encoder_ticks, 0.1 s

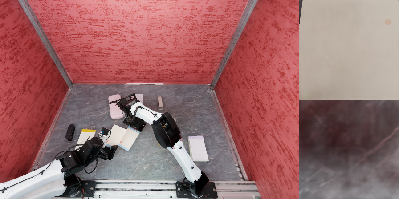R joints 44 140 120 -69 0 72, 346 25 19, 2 -1 -100, -47 -88 0, 87. L joints -48 45 21 -20 -17 -19, 201 151 102, 66 -32 -68, -40 -91 3, 86. Camera -114 -62 882, 63 0 -78, 1 -100 1
2553,3646,3413,1267,2050,2866,87,1498,2563,2284,1823,1858,1834,86

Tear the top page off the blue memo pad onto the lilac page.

2552,3640,3428,1246,2050,2866,46,1749,2473,2278,1708,2050,2052,82
